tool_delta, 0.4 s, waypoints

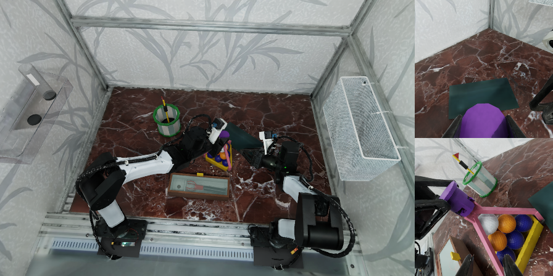R 153 833 434, -81 26 53, 54 69 48, 27. L 65 782 478, 71 36 61, 65 0 -76, 42. Camera 972, 0 86 51, 100 0 0

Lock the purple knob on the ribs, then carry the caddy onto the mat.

R500500500500499499501 L500509495473501511458
